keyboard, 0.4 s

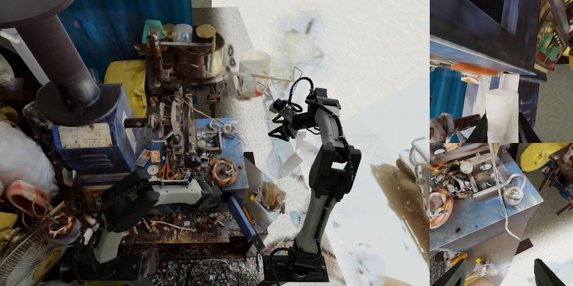R 237 770 610, -71 65 27, 35 1 94, 68. L -168 877 405, -64 52 57, -59 15 -79, 28. Camera 933, 1 82 57, 100 -2 0

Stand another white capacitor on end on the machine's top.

R> x1 L> a3 f9 w10 k1 e2 j1 x11
